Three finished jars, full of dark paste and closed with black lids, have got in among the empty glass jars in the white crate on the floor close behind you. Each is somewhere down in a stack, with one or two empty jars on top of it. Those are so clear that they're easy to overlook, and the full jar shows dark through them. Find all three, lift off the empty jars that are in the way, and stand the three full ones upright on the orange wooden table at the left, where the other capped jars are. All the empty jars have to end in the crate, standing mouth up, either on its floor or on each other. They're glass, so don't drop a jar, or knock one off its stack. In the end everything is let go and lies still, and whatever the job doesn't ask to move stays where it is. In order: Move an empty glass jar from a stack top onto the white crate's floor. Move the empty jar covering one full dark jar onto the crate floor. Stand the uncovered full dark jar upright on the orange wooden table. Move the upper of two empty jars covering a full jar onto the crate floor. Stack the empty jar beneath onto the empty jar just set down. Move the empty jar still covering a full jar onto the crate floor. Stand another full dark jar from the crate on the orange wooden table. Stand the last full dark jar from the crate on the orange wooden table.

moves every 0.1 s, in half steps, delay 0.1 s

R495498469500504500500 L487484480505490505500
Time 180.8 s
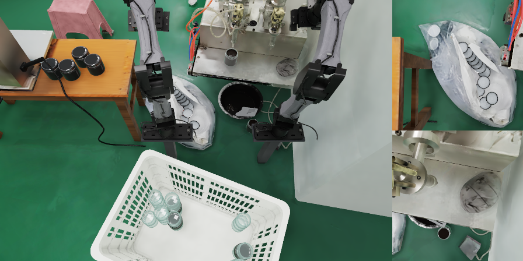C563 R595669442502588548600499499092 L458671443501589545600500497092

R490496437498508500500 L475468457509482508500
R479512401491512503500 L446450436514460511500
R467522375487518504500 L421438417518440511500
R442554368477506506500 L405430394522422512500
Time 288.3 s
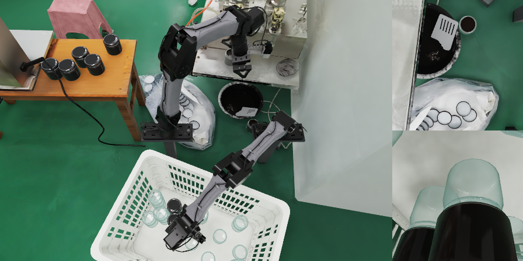C563 R477796293473593525439503421085 L545706426526597499498499400091

R482496497495502503490
R484496497497502504490
R486496498497502504492
R486494498
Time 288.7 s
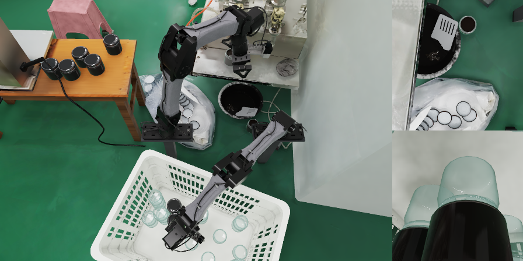C563 R476797293472593524439502421072 L545706426526597499498499400091

R490494500
R490494500
R490494500
R490494498
R494494499
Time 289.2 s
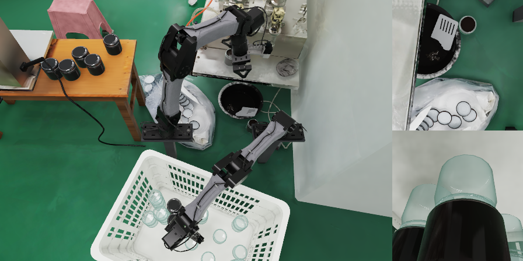C563 R475796293471593523439501421070 L545706426526597499498499400091

hold
hold
hold
R502502500500500498495
R502502500500500498495
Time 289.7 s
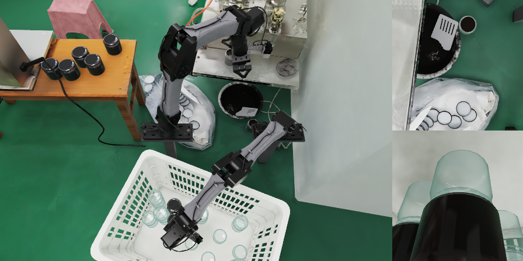C563 R474796293471593523438500421069 L545706426526597499498499400091

R502502500500500498490
R502502502500500500490
R502504502500500498490
R502504502500500498495
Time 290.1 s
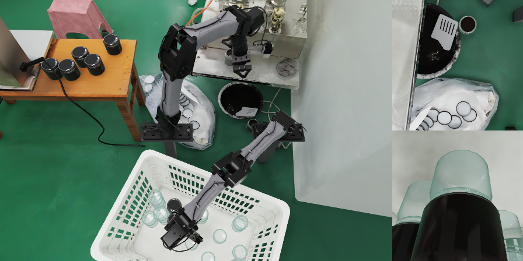C563 R474796293471593523438500421062 L545706426526597499498499400091

R506472489500498500495
R508438475498496502495
R519420471500498500505
R529402473504498501500
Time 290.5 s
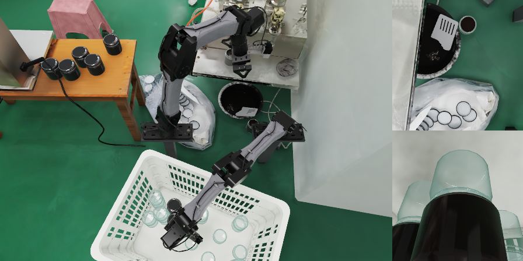C563 R474796293471593523439500421062 L545706426526597499498499400091

R550368468504510501500
R561338462502522502500
R571314467495552505500
R580308481490578508500
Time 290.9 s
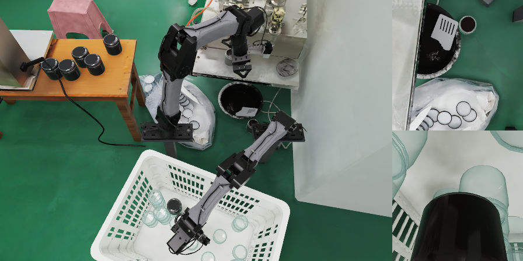C563 R483789291478593528435507424062 L545706426526597499498499400091

R585328498490600508500
R589354513493614507500
R600412523502620502500
R607456527506624499500
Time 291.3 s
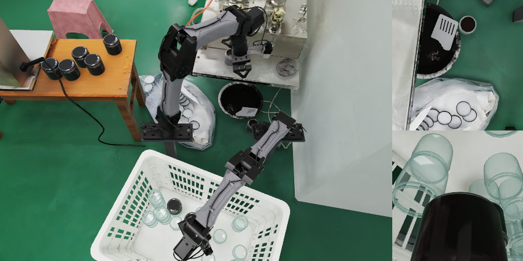C563 R494773290489594532409504459062 L545706426526597499498499400091

R600470511506624499500
R596478498504624501500
R590492485504624499500
R586506474502626498500
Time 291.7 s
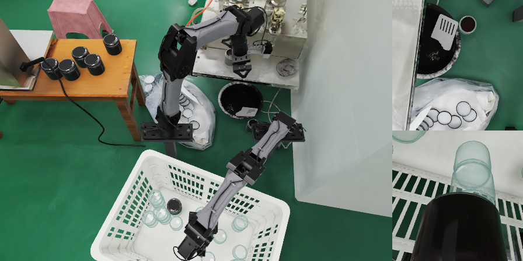C563 R505772291508594532401503516062 L545706426526597499498499400091

R578496461498624498500
R568480447492624497500
R557486439492624499500
R549488429490624500500
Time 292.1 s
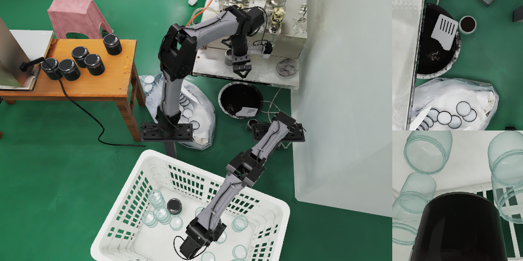C563 R514776288525594523427503568062 L545706426526597499498499400091

R536484423489620502500
R526480417487616502500
R522500431494602501500
R524524445500590500500
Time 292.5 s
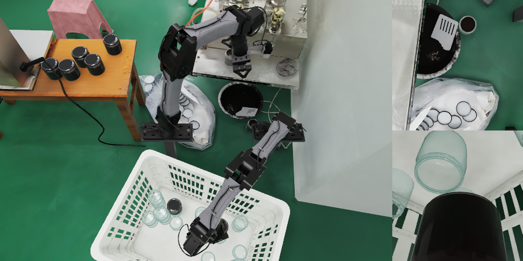C563 R522785285535593509475500597062 L545706426526597499498499400091

R511528457498564500500
R504534466496542499500
R504530476496524497500
R508528487499514496500
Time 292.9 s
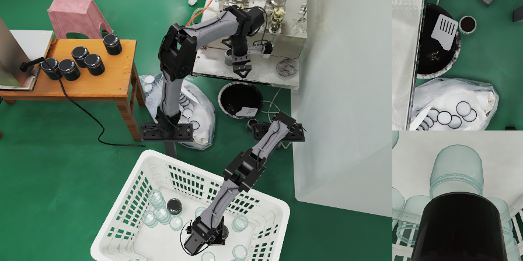C563 R522791281535594499504500600062 L545706426526597499498499400091

R506510487499510496500
R501490480496506499500
R497484479494506501500
R501486484496504499500
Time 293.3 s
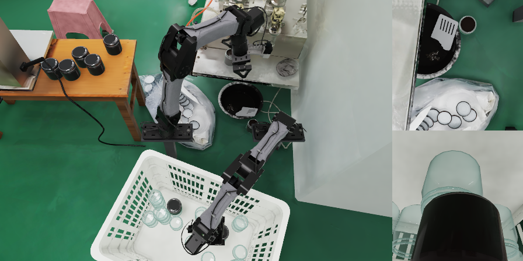C563 R523796281536593498507499600062 L545706426526597499498499400091

R504486487
R506484487
R504484489
R502486490
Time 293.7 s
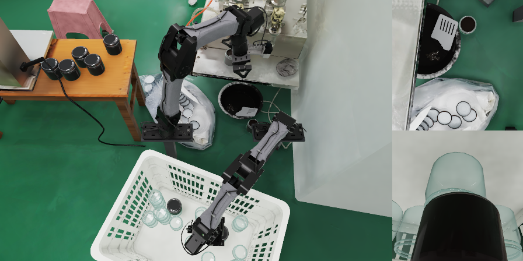C563 R523796280536593497508500600062 L545706426526597499498499400091

R501486492
R501488494
R501488496
R501490496
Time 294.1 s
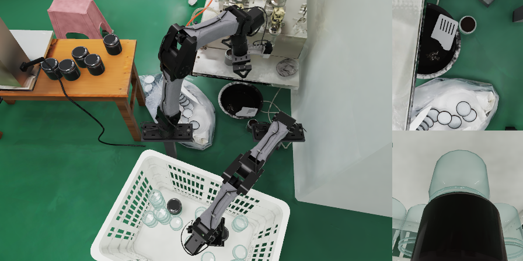C563 R523795280536593496509500600062 L545706426526597499498499400091

R500490498
R502490498
R502492500
R502492500
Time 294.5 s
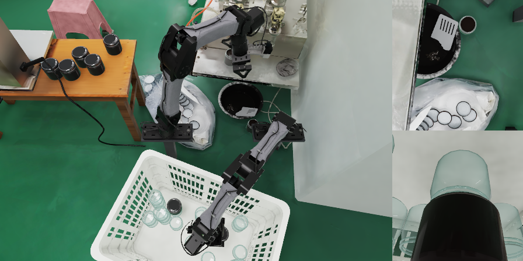C563 R523795279536593496509500600062 L545706426526597499498499400091

R500492498
R500492498
R498492498
R496494497
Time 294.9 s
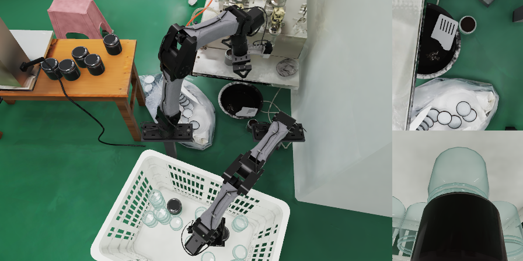C563 R523795280537593497509500600062 L545706426526597499498499400091

R496494497
R496494497
R496494497
R496494497
R496494497
R498496498
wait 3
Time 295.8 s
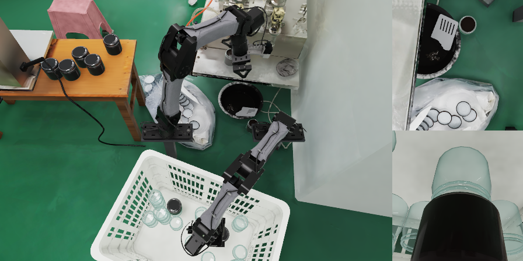C563 R523794279536593496509500600062 L545706426526597499498499400091

hold
R500508502
R500514502
R500518502500500500530
R500520502500500500530
R500520502500500500517
R500522502
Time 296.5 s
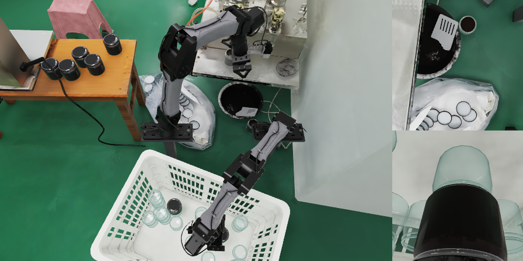C563 R523794279536593496509501600091 L545706426526597499498499400091

R499522504
R501524506
R485490506502502502500
R471460505501502506500
R467436513504502503500
R466422519506500501500
R484406524510480500500 L494484485505504497500
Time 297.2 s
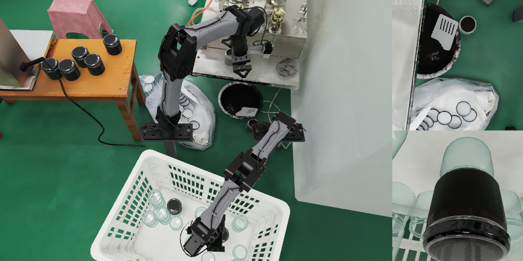C563 R522786278536593495509502600091 L545706426526597499498499400091

R507396530513458496500 L487470467507506493500
R532380526512426500500 L474476427507522495500
R545366520510402504500 L466484393506536499500
R560356514506390513500 L455502358505558505500
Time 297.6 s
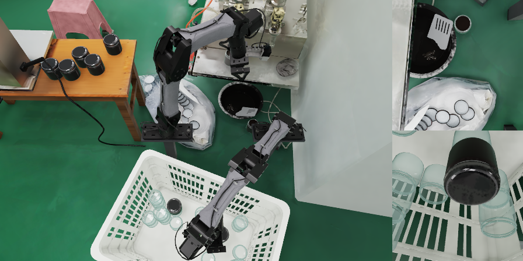C563 R521766277537593501492503600091 L542704419527596499493500400091

R564352515503386519500 L444514340504576511500
R558352518500392524500 L441522334504586511500
R546360516495398528500 L439522333507592509500
R547394532500410522500 L447524337507592505500
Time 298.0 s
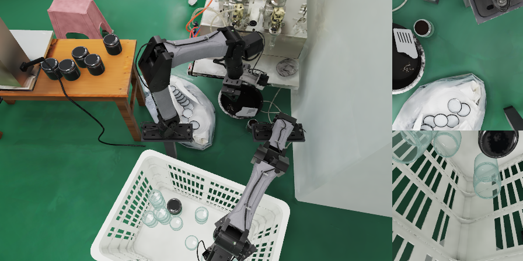C563 R532737271522597507442507581091 L536706393523597491456502410091

R553426548509420516500 L453526338508590501500
R563470570519432509500 L457532338506584499500
R568500577521440506500 L462538341505578497500
R571524585517448507500 L468554344504572501500
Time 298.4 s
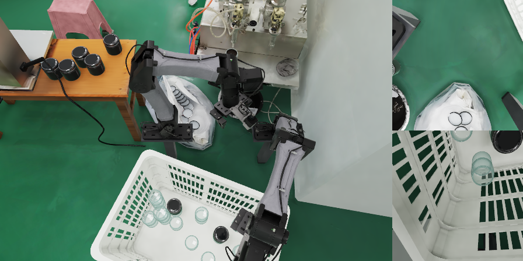C563 R547720278512599512414504551091 L527711360512598482414501449091

R563532572507454509500 L476568346505568505500
R552536554487460516500 L478572344508564503500
R543536534472466520500 L480576344508560501500
R540536527462468520500 L482576345509556497500
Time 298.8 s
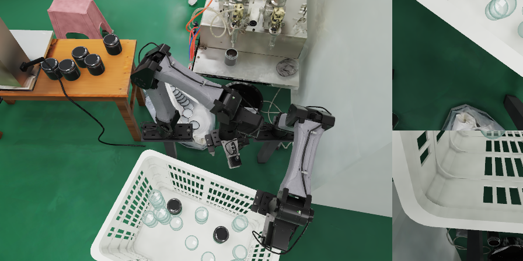C563 R560720294511598519406504534091 L522719336503598480401500485091

R539532519458470521500 L489578342509556495500
R538538513462472518500 L507586341503552492500
R537542508471474515500 L522592337498550489500
R523546496482480511500 L536608352488544490500
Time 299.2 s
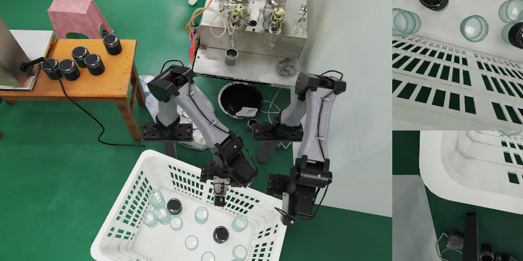C563 R572721305505600505402504520091 L516733311493599485402496518091

R512548490490484508500 L541622365483540493500
R496538477492490509500 L550638389480532497500
R490532474492494509500 L555644402478526500500
R486524473492496509500 L539638417478520500500
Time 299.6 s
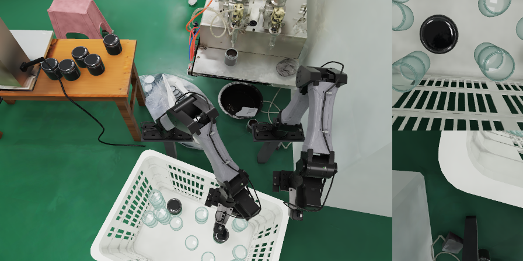C563 R576724308505600502401504513091 L522757292491598484407497537091

R486524475494496509500 L519628426482518501500
R486524477494496509500 L508602444486512502500
R486524477494496509500 L504582454488508500500
R485522479497496508500 L500556467492506499500
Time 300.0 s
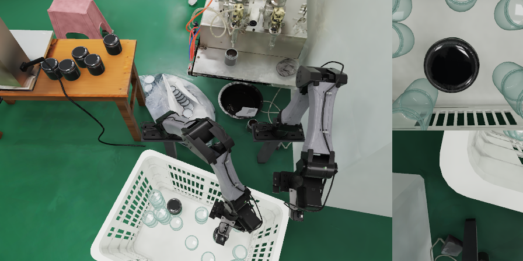C563 R576725307504600501401504513091 L525774287489597480409498541091

R489518482497496506500 L494542475494506499500
R492514486 L494528479496504501500
R495512495 L494522485
R498508500 L494520489
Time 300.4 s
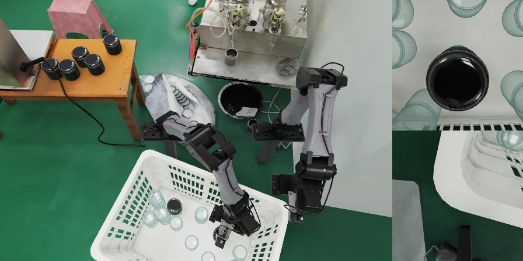C563 R575727305501600498401501511091 L525778284490597478409500542091

R500504502 L493520493
L491520492
L491520494
L490516496
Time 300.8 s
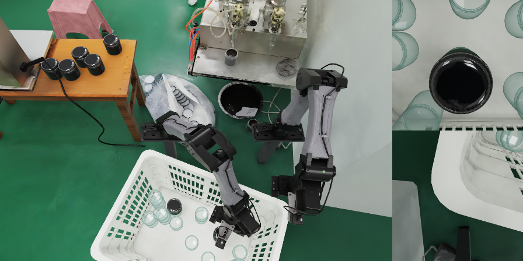C563 R575727305501600499401501511091 L525779283490597478409500542091

L492510497
L497502495
hold
hold
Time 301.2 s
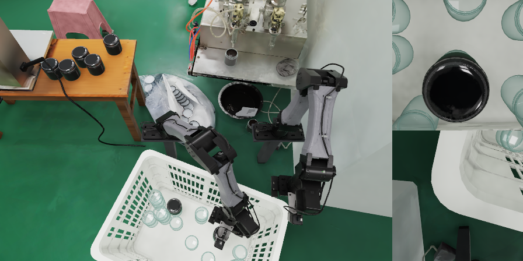C563 R575727305501600499401501511091 L524781283489597478410499543091

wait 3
L500512498
L499522494498500498500
L495536493
L493544495
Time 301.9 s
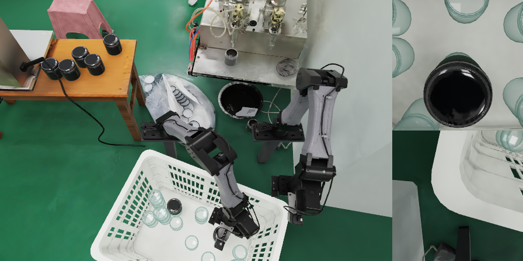C563 R575727305501600499401501511091 L524782282489597477410500543091

L493538495500500500500
L497532495
L501516494
L505506495
